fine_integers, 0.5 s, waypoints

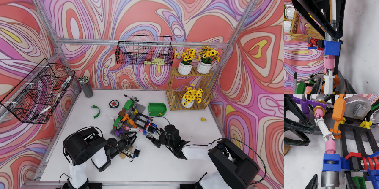R 283 -47 71, 51 72 -47, 86 -46 22, 38. L 276 45 69, 68 -71 -17, -22 2 -98, 31. Camera -90 15 818, 70 -1 -72, 0 -100 2
28287,-4682,7074,-19976,-13792,-13604,3771,27628,4474,6880,-9382,19226,-17204,3065

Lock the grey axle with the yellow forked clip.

28216,-4817,6842,-19974,-13921,-13499,3796,27728,4373,7396,-9284,19022,-17403,3109
